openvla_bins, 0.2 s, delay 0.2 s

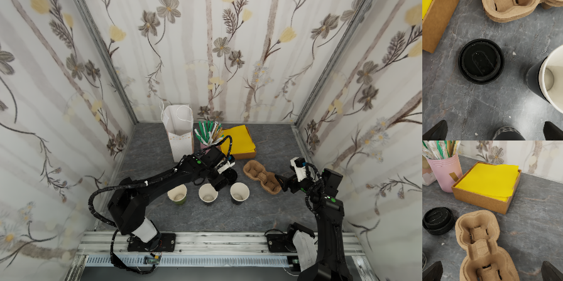R 334 145 780, -46 -34 82, 87 -37 33, 93. L 42 173 818, 41 36 84, 51 67 -54, 93. Camera 883, 1 -63 -78

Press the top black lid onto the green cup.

128 128 128 128 128 128 255 138 121 140 118 116 143 226
